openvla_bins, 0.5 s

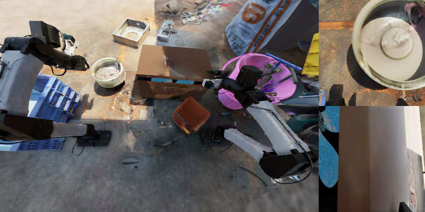R 279 -175 588, -54 -55 64, 5 -78 -62, 44. L -416 -216 556, -6 -15 99, 100 5 7, 49. Camera 710, 5 -39 -92

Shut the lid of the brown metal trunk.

129 134 138 133 131 132 118 128 128 128 128 128 128 134
